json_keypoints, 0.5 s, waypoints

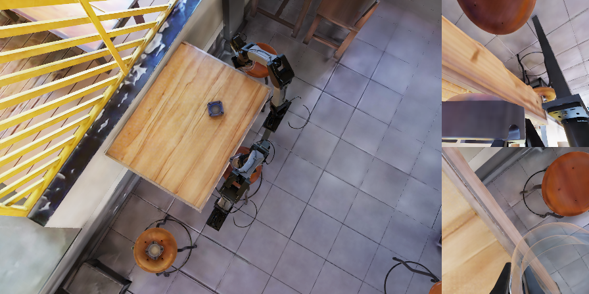R 326 -445 58, 21 -12 -97, -58 -82 -3, 12. L 20 84 70, 25 31 -92, -79 62 -1, 17. Camera -44 398 1789, 12 -21 -97, -86 -50 0
{"right": {"points": [301.2, -430.9, 174.4, 335.9, -431.6, 58.4, 317.1, -458.0, 57.4]}, "left": {"points": [-9.8, 47.2, 180.1, 5.8, 95.4, 69.8, 34.9, 72.5, 70.1]}}

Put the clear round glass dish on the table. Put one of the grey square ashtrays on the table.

{"right": {"points": [278.6, -288.2, 172.1, 308.7, -297.4, 55.9, 297.3, -313.8, 55.9]}, "left": {"points": [127.6, 107.6, 172.2, 153.5, 152.7, 63.6, 168.4, 139.4, 63.5]}}
